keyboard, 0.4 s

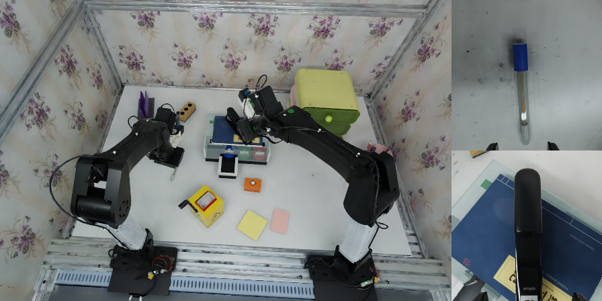R 76 700 552, -32 77 55, 86 0 50, 56. L -184 814 475, 6 98 17, 95 -1 -30, 33. Camera 885, 0 84 54, 100 -1 0

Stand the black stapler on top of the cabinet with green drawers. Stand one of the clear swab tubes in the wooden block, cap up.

R> a17 f31 w23 q1 x1 L> d5 f19 w13 k9 j2 x1
